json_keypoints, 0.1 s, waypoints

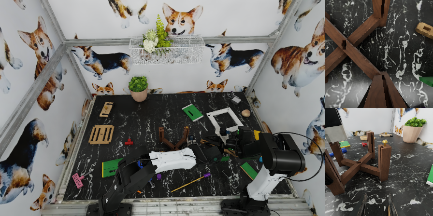R 309 -183 88, 34 92 -18, 94 -34 -1, 34. L 222 -79 70, 51 1 -86, 2 -100 0, 26. Camera -130 61 891, 64 -1 -76, -3 -100 -1
{"right": {"points": [268.0, -293.9, 109.9, 283.0, -173.6, 88.6, 334.0, -192.3, 88.1]}, "left": {"points": [161.3, -80.0, 173.7, 222.5, -102.3, 70.3, 221.8, -56.3, 70.2]}}

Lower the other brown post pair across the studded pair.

{"right": {"points": [268.1, -293.8, 109.9, 283.2, -173.5, 88.8, 334.3, -192.3, 88.3]}, "left": {"points": [161.5, -78.8, 165.6, 222.3, -88.9, 62.1, 222.2, -68.9, 62.1]}}
